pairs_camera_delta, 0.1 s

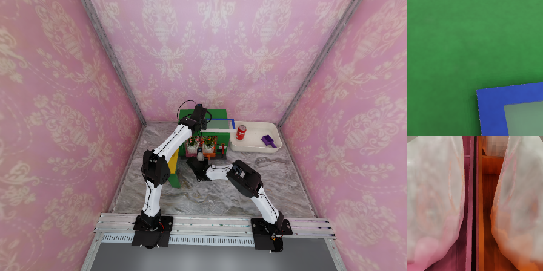R -19 151 979, 1 -36 93, 100 -5 -3, 31. L -26 -82 898, 8 -17 98, 99 9 -7, 0. Camera 889, 0 -63 -78

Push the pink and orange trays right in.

R: position x=-1 y=-19 z=+6 rotation rx=+1.1 ry=-1.5 rz=+1.8 grip=-1 | L: position x=+17 y=+13 z=+2 rotation rx=-2.0 ry=+0.2 rz=+1.3
